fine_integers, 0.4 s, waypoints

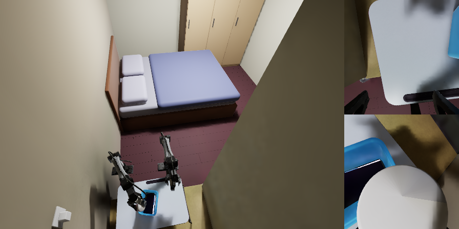R 386 -27 192, 48 23 -85, 77 -58 27, 53. L 243 263 180, 38 2 -92, -9 -99 -6, 87. Camera 714 210 1604, -67 6 -74, 9 100 0
38619,-2724,19230,26365,14274,8567,5293,24288,26286,18014,-30341,1541,-6001,8681

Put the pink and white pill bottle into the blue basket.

36606,1456,19293,23402,18406,3213,4306,22554,25865,16952,-31115,2769,-5238,8590
